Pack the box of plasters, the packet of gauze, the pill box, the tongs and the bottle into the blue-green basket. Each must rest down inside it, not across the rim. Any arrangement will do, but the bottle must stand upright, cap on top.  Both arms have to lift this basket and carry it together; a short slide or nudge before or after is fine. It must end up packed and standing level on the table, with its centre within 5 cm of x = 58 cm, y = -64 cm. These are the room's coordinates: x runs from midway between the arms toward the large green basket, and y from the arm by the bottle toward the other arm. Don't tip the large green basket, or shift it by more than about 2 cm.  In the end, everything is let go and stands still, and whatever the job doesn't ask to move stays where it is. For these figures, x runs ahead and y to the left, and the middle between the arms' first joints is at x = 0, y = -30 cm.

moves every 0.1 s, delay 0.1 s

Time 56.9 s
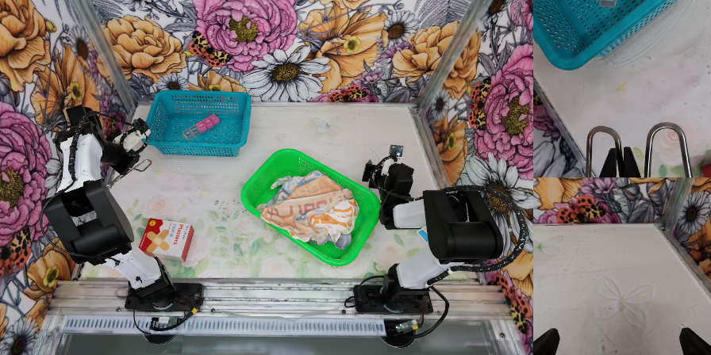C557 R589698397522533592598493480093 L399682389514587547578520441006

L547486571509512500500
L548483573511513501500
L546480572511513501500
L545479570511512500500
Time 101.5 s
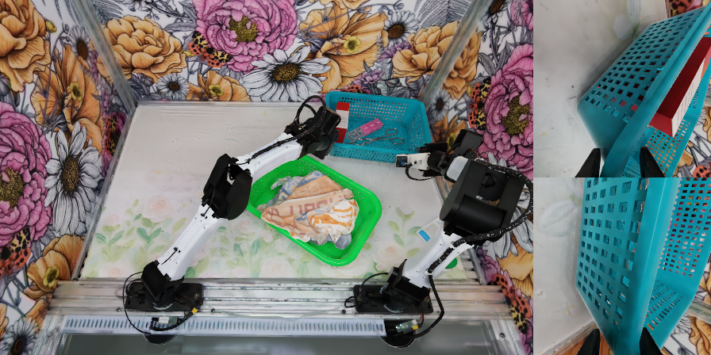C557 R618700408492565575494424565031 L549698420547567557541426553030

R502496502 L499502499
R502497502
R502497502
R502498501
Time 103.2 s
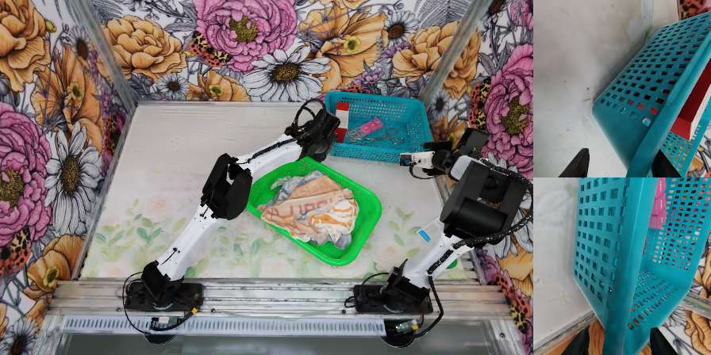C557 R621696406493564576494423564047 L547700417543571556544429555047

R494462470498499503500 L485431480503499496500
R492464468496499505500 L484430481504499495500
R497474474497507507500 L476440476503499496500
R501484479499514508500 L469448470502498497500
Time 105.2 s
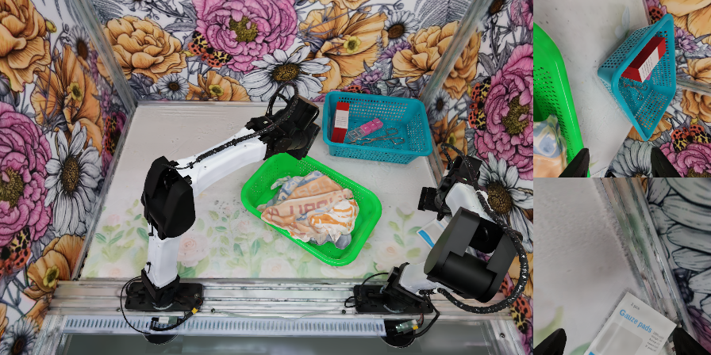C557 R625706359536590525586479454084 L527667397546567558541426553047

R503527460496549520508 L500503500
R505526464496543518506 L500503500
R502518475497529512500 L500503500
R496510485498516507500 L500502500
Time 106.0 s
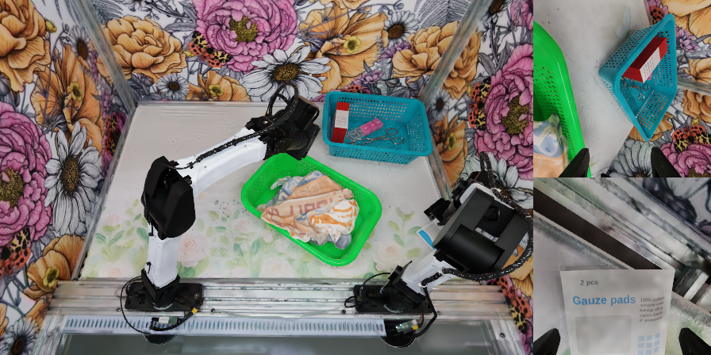C557 R629716347522597505551493414092 L527668397546568558541426553047

R495502494
R496501495
R498501496
R499501498
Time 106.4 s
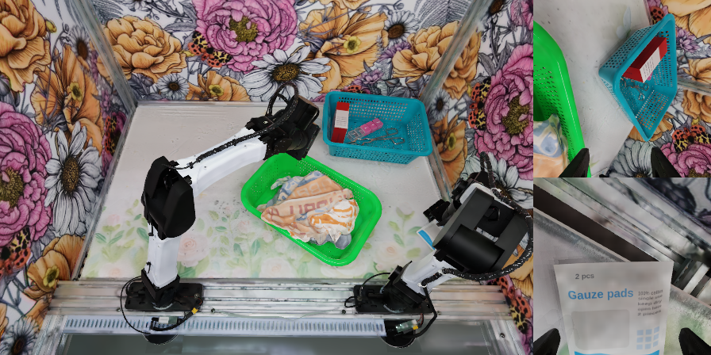C557 R627716345520598503549493413092 L527668397546568558541426553047

hold
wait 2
R496505502
R492509505498500498500
R493514504
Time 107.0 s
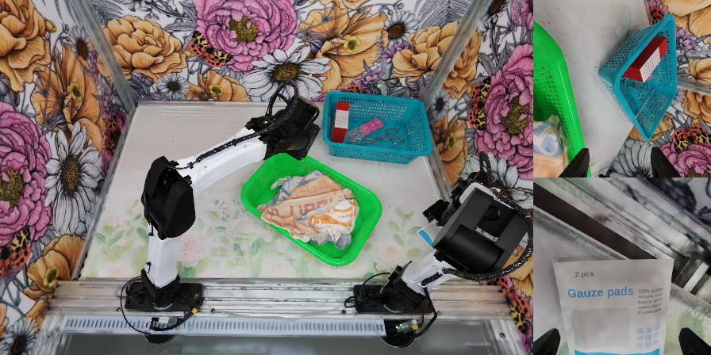C557 R627716346521598503550492413092 L527668397546568558541426553047

R496518501
R501517498
R502514499
R503509500
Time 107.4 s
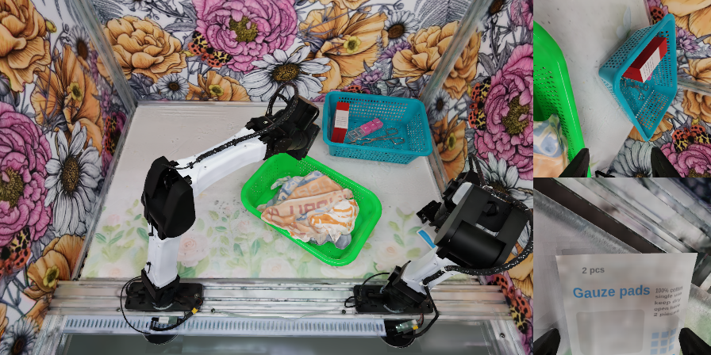C557 R624720346521598501550490414092 L527668397546568558541426553047

R502509498
R503508494
R504507491
R505507488500501501500
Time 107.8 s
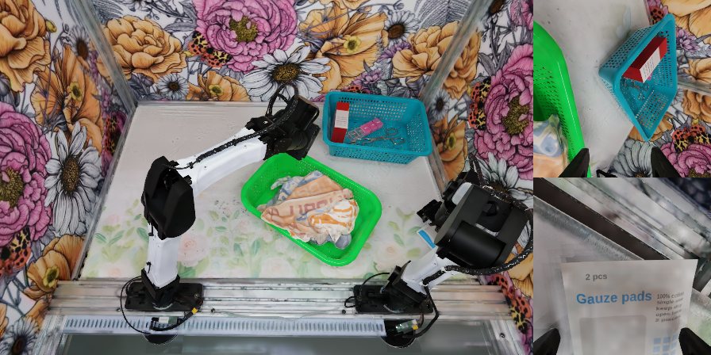C557 R625720347522598502550491414092 L527668397546568558541426553047

R506507485501500502500
R504507485501499502500
R502507487502499503500
R499507490502498503500
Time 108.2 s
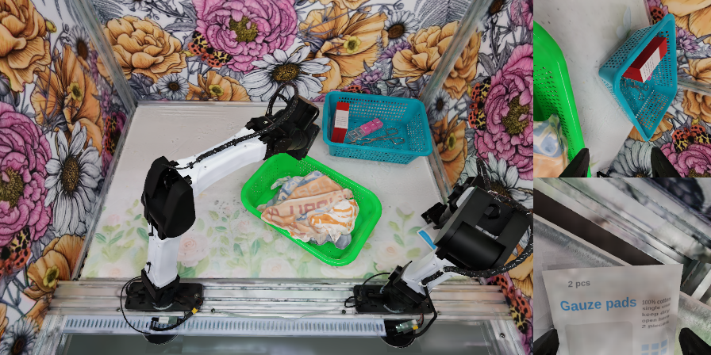C557 R628720345521598505547494412092 L527668397546568558541426553047

R498508492503498504500
R497508494503498504500
R496508494503498504500
R495508495501498503500
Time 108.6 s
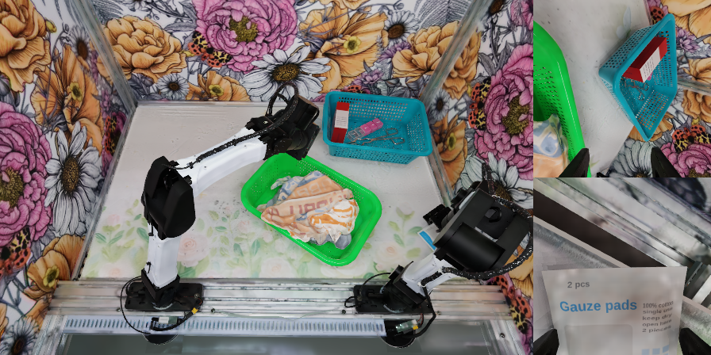C557 R628721344519598509547499412092 L527668397546568558541426553047

R495509496
R495509497
R495509497
R495509497
R495508497
R495509497
R495508497
R495508497
R495508497
R495508497
R495508497
R495508497
R495508497
R495508497
R495508497500498502492
R495508497500498502492
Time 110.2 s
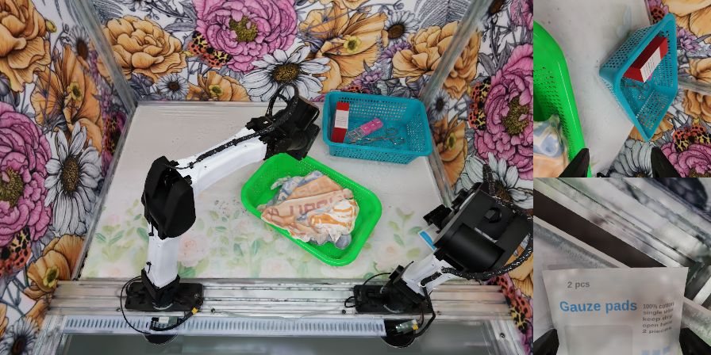C557 R628721344519598510548500412091 L527668397546568558542426553047

R495508497499498502495
R494508496499498502495
R494508497499498503500
R494508496499499503506
R494508497499499503500
R494508497499499503500
R495508496
R495508496
R495508496
R495508496
R495508496
R495508496
R495508496
R495508496
R495508496
R495508496
R494503494497500503500
R493497491496502503500
R489481490495502504500
R485466490495502505500
R483450509498497502500
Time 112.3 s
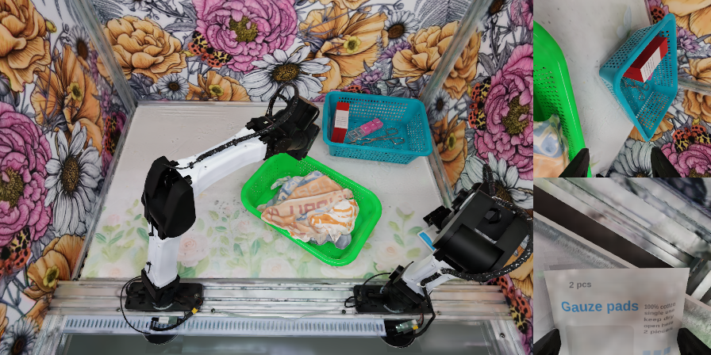C557 R626720343516598508548499412089 L527668397546568558542426553047

R484439532503491498500
R480437548505487497500
R478439552505486497500
R477441553504487497500
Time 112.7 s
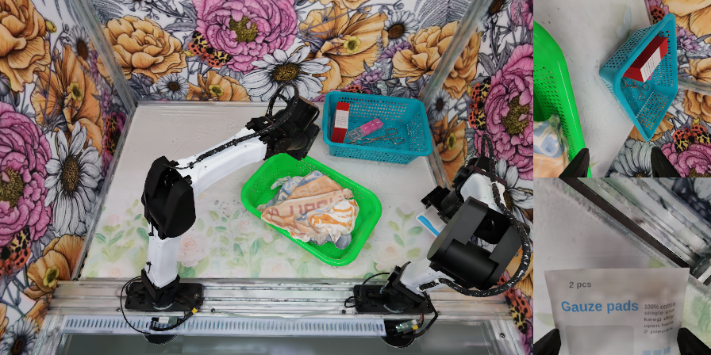C557 R621703354517598513559501419089 L527668397546568558542426553047

R478443553504487497500
R478450557504486497500
R478454560505486496500
R475464570507483495500
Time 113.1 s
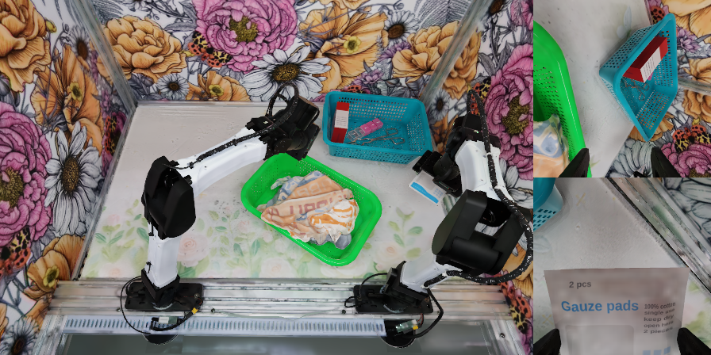C557 R614686375517596523573504432089 L527668397546568558542426553047

R473472578509480494500
R470484581510478494500
R469490583510477493500
R469493583511477494500
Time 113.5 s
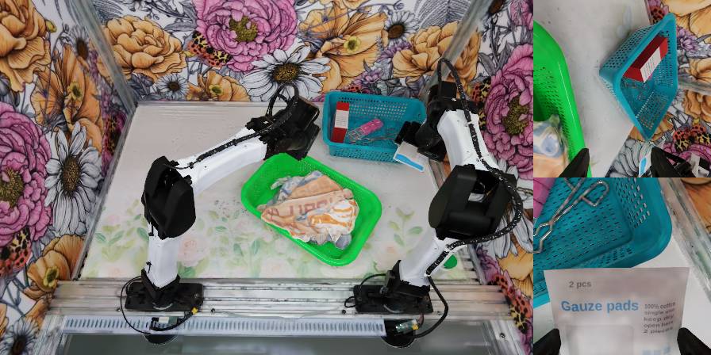C557 R604682398514594531586504449089 L527668397546568558542426553047

R469492585512477494500
R472490580512479495500
R473488575512480496500
R477497564510483497500
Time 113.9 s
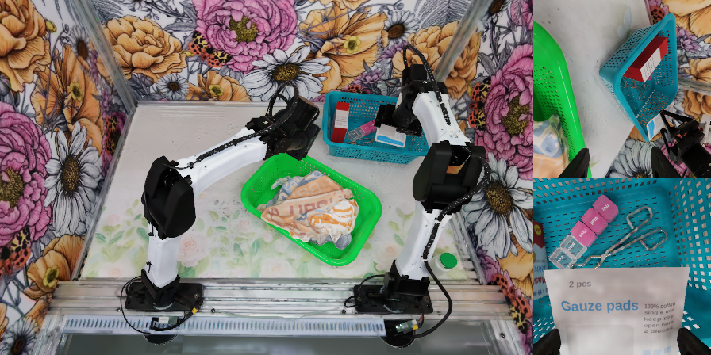C557 R594684423510591539595502470089 L527668397546568558542426553047

R479507554507485497500
R486519536501490499500
R491524526498495500500
R495531517496498500500
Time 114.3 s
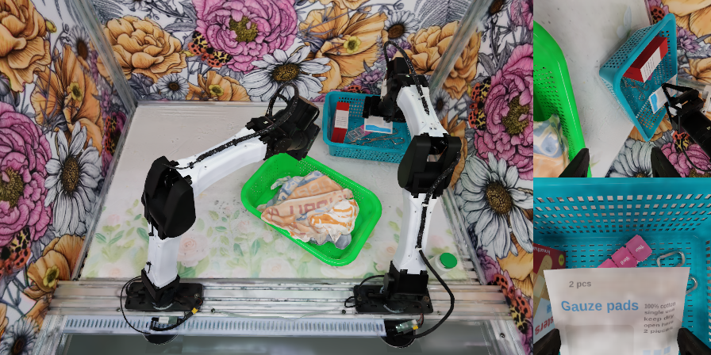C557 R589691439508590543598500482089 L527668397546568558542426553047

R498535514495499501500
R497526513498498501500
R497515514502498501500
R498510512505499500500
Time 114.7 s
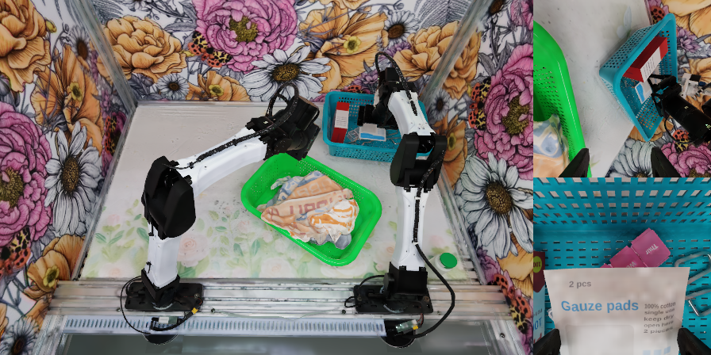C557 R589704441507593535598499483089 L527668397546568558542426553047

R498511514507499500500
R498515508504499500500
R497508506504499500500
R497498509505499501514
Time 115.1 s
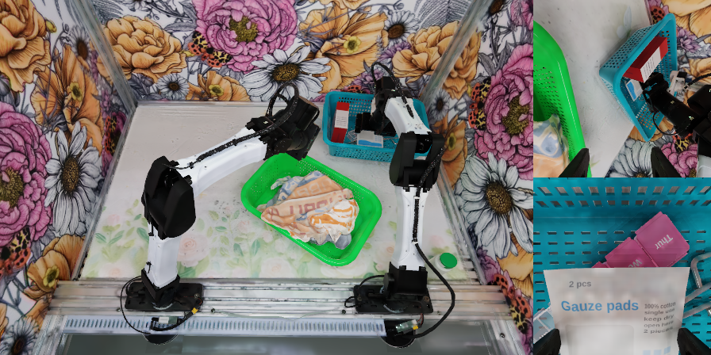C557 R589713440507594533599499483089 L527668397546568558542426553047

R497494509505499501500
R497492508505499501500
R497493507504499500500
R498493506504499500500
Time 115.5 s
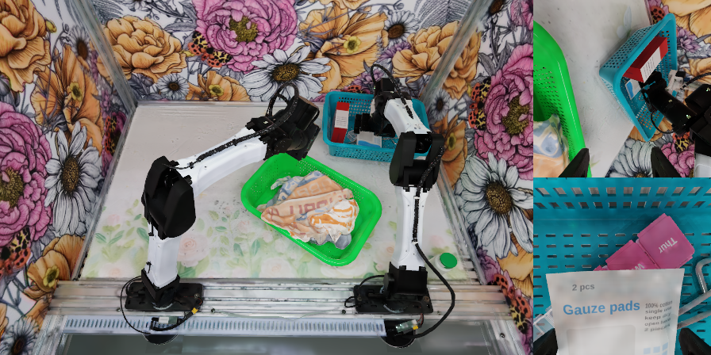C557 R589714441506594534599499483092 L527668397546568558542426553047

R498492505503499500500
R498493505503499500500
R498493504
R498493503
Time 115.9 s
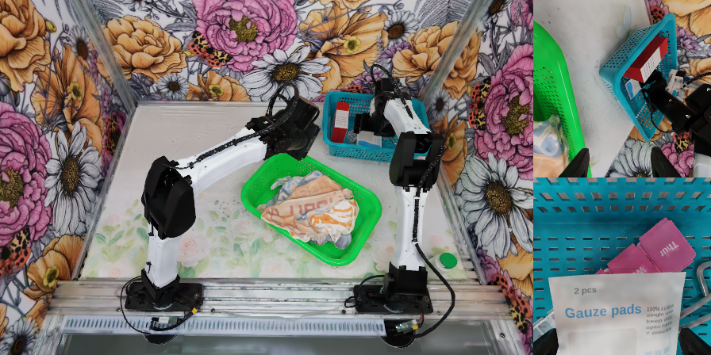C557 R589714442506593535599500483092 L527668397546568558542426553047

R499493503
R500493502
R500493501
R500493501
R501494501
R500494501
R500494501
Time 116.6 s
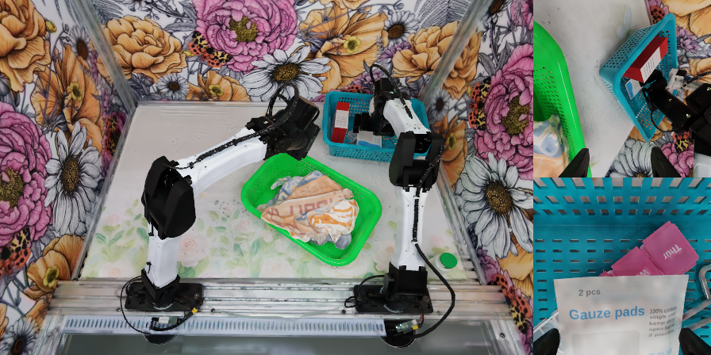C557 R588714442506593536599500484092 L527668397546568558542426553047

R500496501
hold
hold
hold
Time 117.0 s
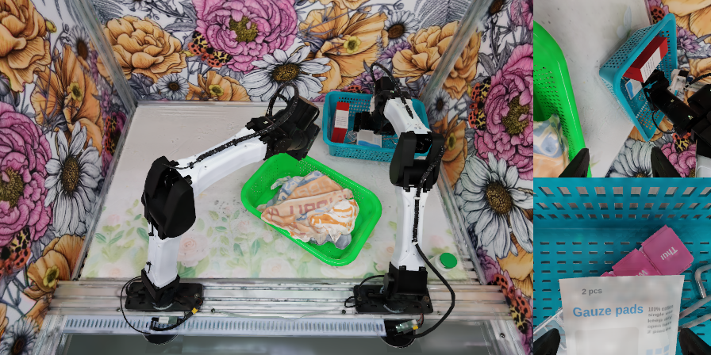C557 R588713443506593537599500484092 L527668397546568558542426553047

R500495496498500500500
R500489491495500500500
R500476492496500500500
R500465495
R500470498500500500500
R500479498500500500500
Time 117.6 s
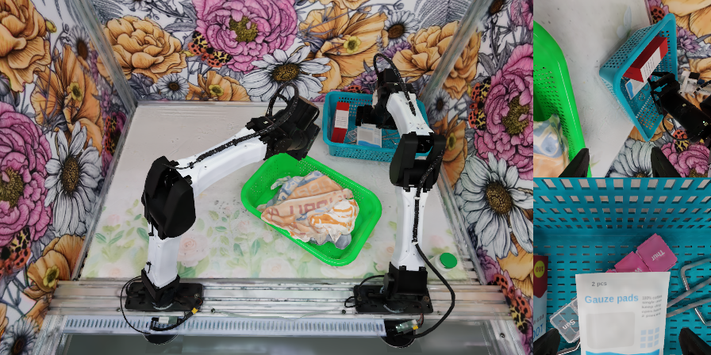C557 R588703443506592538599500484092 L527668397546568558542426553047

R500480494501500500500
R500468494505500500500
R500449490509501500500
R500438486512501500500
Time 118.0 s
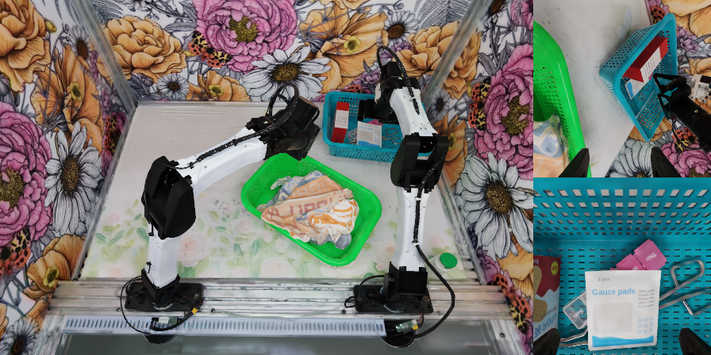C557 R588698443506592540599500484092 L527668397546568558542426553047

R503448481511504500500
R506465476508507500500
R511489466503511501500
R515504459500514501500
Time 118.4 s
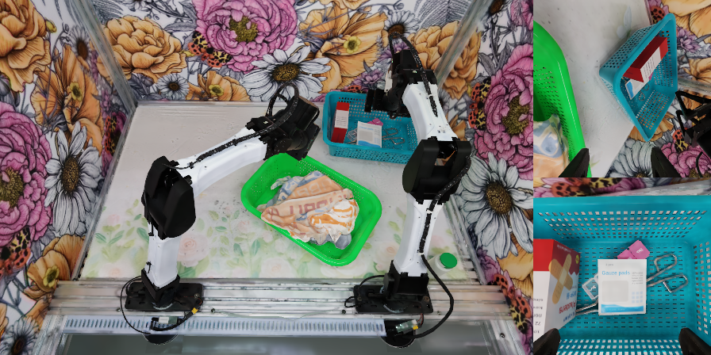C557 R588678435507587550599502483092 L527668397546568558542426553047

R517509454499516501500
R519506455500517501500
R523504451501518501500
R526506445500519501500
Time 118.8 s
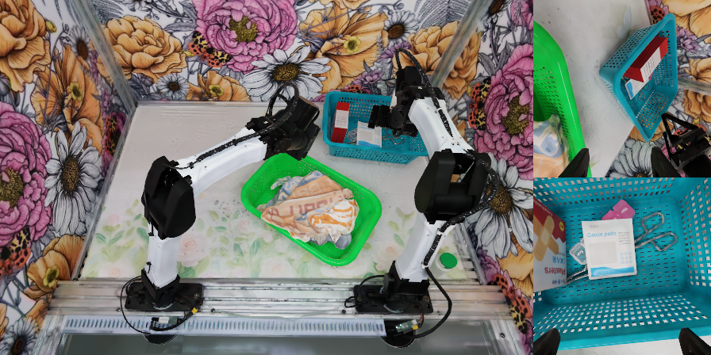C557 R589680415511589545596503472092 L527668397546568558542426553047

R527509435498521501496
R527510430497522500500
R527511423496522500495
R528513417495523501500
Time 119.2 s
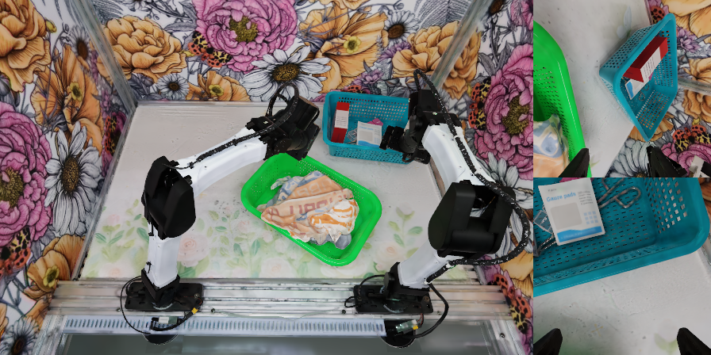C557 R595681392517589542590503456088 L527668397546568558542426553047

R527514412493522501500
R526516409491521502500
R523518408489520502500
R521520407488519503500
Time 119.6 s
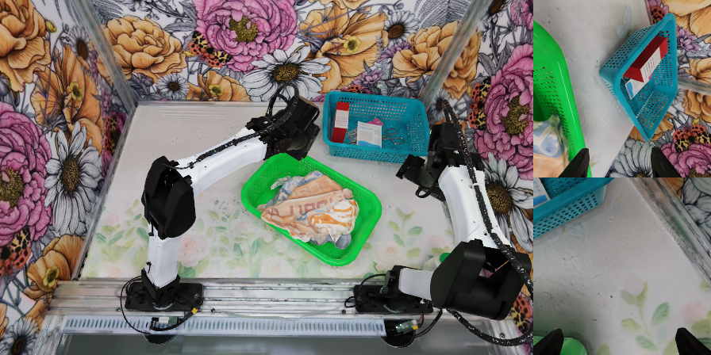C557 R602682365524590537579505439087 L527668397546568558542426553047

R517520414489516503500
R514519422489513504500
R510518435490509504495
R508518444491507505495
